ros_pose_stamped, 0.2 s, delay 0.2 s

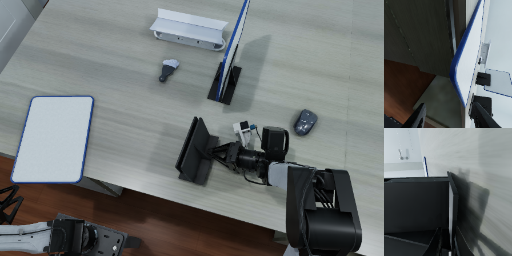R 322 -26 29, 4 94 -34, -2 -34 -94, 16. L 56 494 9, 88 -20 -44, 42 -13 90, 60. Camera 60 -33 807, 38 10 -92, 26 -96 0
right_pose: {position: {x: 0.3218, y: -0.0259, z: 0.0293}, orientation: {x: -0.819, y: 0.020, z: -0.012, w: 0.573}}
right_gripper: {position: 0.0161}
left_pose: {position: {x: 0.0555, y: 0.4942, z: 0.0087}, orientation: {x: 0.672, y: 0.517, z: 0.337, w: 0.408}}
left_gripper: {position: 0.0596}

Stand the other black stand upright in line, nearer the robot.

right_pose: {position: {x: 0.3218, y: -0.0641, z: 0.0355}, orientation: {x: -0.822, y: 0.063, z: -0.035, w: 0.565}}
right_gripper: {position: 0.0169}
left_pose: {position: {x: 0.0555, y: 0.4940, z: 0.0087}, orientation: {x: 0.672, y: 0.518, z: 0.337, w: 0.409}}
left_gripper: {position: 0.0600}
